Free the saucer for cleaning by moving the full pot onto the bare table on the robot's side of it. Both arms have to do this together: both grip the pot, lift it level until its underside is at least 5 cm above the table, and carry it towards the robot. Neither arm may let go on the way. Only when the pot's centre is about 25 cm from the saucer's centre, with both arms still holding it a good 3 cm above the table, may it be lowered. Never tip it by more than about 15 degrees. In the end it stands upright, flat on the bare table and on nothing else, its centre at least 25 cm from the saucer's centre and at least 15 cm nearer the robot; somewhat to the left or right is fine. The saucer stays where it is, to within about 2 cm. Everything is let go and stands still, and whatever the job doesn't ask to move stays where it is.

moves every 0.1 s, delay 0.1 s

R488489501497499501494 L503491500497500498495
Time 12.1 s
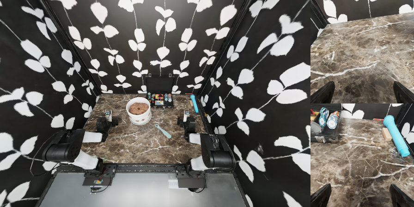C550 R570681360511547588599492492093 L406682361490544589599515504092

R477478502494499502494 L507481501494500497495
R459463504492498504489 L512466503491501495489
R451454506491500505492 L517456505490500493491
R455466501488502505488 L517465501487500493487
R463482495485504504492 L516482494483499494491
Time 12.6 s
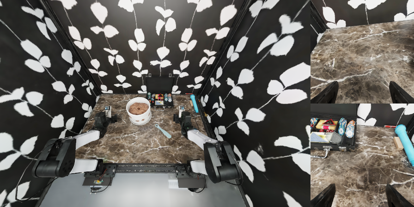C550 R552666364501551586600497500076 L411667364494547588599511501076

R471492491484505503495 L512493490481499494495
R483496491487505501500 L508499490485498496500
R481493494489504501492 L508490492488498496491
R477491496489504501492 L511482495490499496491
R468486499489503502495 L514473498491499495495
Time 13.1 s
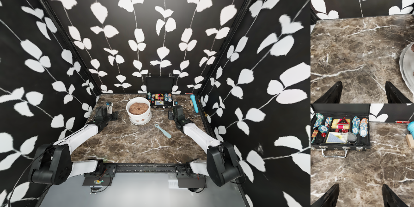C550 R540661362500563578600500500064 L415665362497563578600506499064

R476487499492503502500 L510476499494498496500
R478488498492504502492 L511480496492498496492
R476491497490504501492 L513484495490498496492
R466487499490502501495 L516479497489499496495
R475488499493502501500 L511484498492498497500
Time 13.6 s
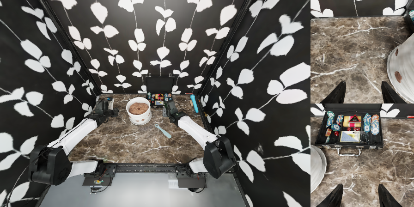C550 R525655363496570571600504502056 L422655364501568573600500498056

R477489497492503501495 L512490496490498497495
R476491497491503501495 L514493495488498496495
R466487499490502501500 L519487498488498496500
R474490497492502501500 L513487498491498497500
R475492496492502501500 L515490496491498497500
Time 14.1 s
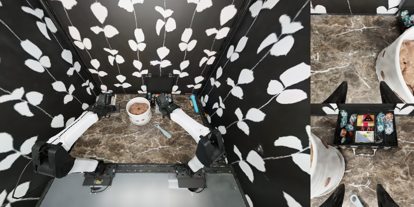C550 R512648365492575566600508503051 L428648365505574567600496498052

R475494495491502500500 L516494495490498497500
R470493497491502501500 L519493497490499496500
R471494496492501501500 L517492497491499496500
R485498494493501500500 L509495496493498497500
R489501494493501499500 L508497496494498498500
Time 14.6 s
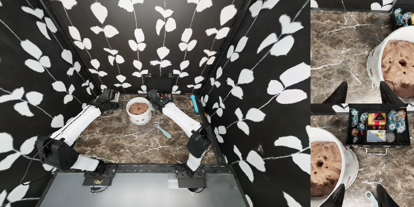C550 R501645365490579560599510502051 L434645365508580560600492498052

R490501495494501499500 L509500496494499498500
R486501497495501500500 L510499498495499498500
R486501496495501500500 L510498499496499498500
R488501496496501500500 L508497499496499498500
R490500497496501500500 L508496499497499498500
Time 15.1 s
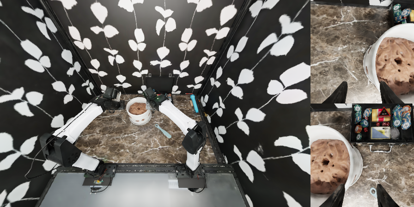C550 R496645365491582557599511501051 L438646364509583556600490499052

R490500497496500500500 L507496499497499498500
R490500498497500500500 L507497499497499498500
R491501497497500500500 L506497500497500499500
R494502496 L505497500
R496502497 L503497499
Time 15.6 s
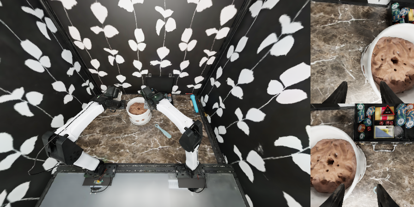C550 R494644365490583555599511501051 L439645365509584554599489500052

R498502497 L502498499
R497501498 L502497499
R497501498 L502497500
R498501499 L502497500
hold
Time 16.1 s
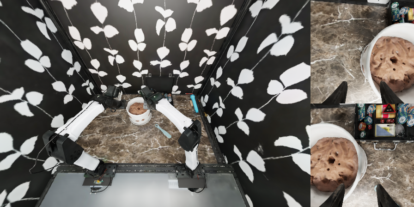C550 R493644364490584553599511501051 L440645365510584554599489500052

hold
hold
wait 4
R500506507 L503507506
R499514513 L506514511
R498522519 L507523517
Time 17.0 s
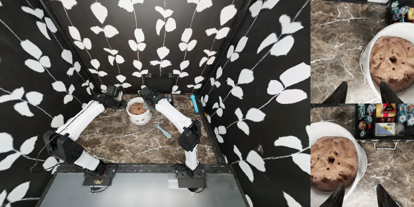C550 R492646364491584553599511501051 L441646365510585552599489500052

R497526521 L507527520501499499500
R499520518 L504521516
R500520515 L503520514
R499518513 L502518512
R500518512 L501519512
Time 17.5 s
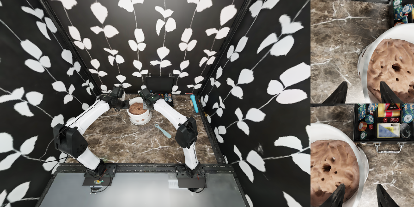C550 R491653370490584553599511500051 L443653371510585552599488500052

R501518512 L500520510
R502515509 L500516507
R502514508500499500491 L500514506500500500490
R502513507500499500491 L500512506501500500490
R502514507500499499495 L499514506500500500494
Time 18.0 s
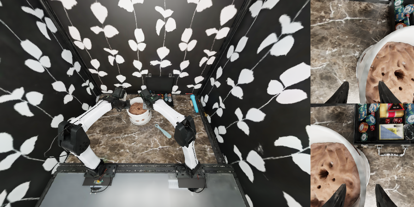C550 R490656373490584554599512500042 L444657373510584553599488500042

R502515508 L499515506
R502515507 L499515505
R503512505 L498513503
R504508504 L498510501
R504506503 L497508500
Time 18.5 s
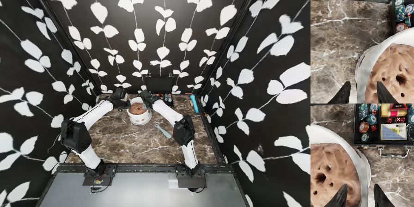C550 R489659374490584554599512500042 L445660375511584553599488500042

R505506503 L497508500
R505506502 L497508500
R504506502 L497508499
R502503501 L497507499
L497504500
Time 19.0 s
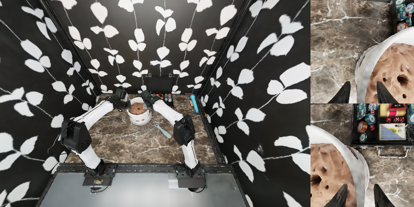C550 R491661375491584554599511500042 L444661375510585552599488500042

L498500502
L499499502
hold
hold
hold
R500499499500500500460 L500500500500500500460
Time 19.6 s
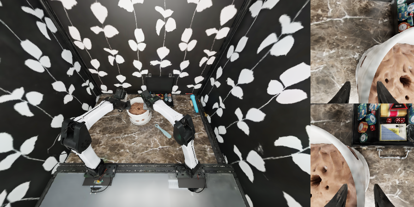C550 R490661375490584554599511501042 L444662375510584553599488500042

R500499499500500500460 L500500500500500500460
R500499499500500500480 L500500500500500500481
R501500499499498499485 L499500500500502501486
R500500499499496498486 L499500500500503501487
R500500499499496498486 L499500500500504501487
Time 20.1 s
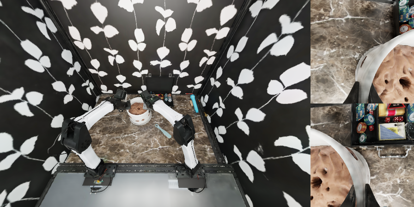C550 R490661375491583554599513497015 L444661375508584553599488504014

R500474505506497501490 L500478506507503499490
R500448510513498504490 L502455512514503497490
R501424512519500507490 L502433515520503496490
R502400514524500510490 L502412518526502495490
R505381512525501510490 L501393516527502494490
R507363510527501511490 L500375513528502494490
R508353508527501512490 L499363512529502493490
R508351509529501513490 L497358513531501493490
R509367499527501514490 L498372501530501493490
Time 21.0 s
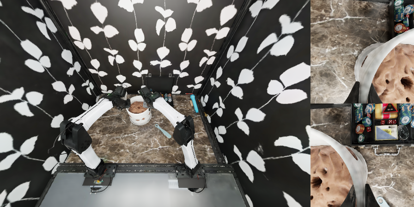C550 R492647374494584555599510497015 L446649374509585552599488503013

R511385486524500514490 L499390487527500494490
R514407470521500513490 L503411470523500494490
R518414456520500513490 L508419457522501493490
R522413448521501514490 L512420449523501490490
R521410450523501515490 L512419449525500488490
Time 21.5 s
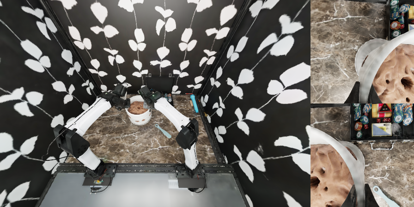C550 R495646360495586550600507497013 L449647360506588548600492503013

R520411455525501516490 L512418453527499488490
R520415458525502516490 L511421457527498488490
R520422459524502516490 L511427458526498488490
R520428457522502515490 L511433456524498487490
R519434455520503515490 L510438455522498487490
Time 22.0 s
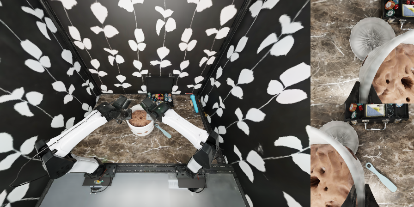C550 R502644337495585552600507498013 L456645337506587549600491503012

R519438454518503515490 L510441453520498487490
R519441456517504515490 L509443456519498487490
R519445458516504515490 L507446458519497487490
R516451469517504515490 L505452469519497487490
R512458478517504516490 L503458478519497487490
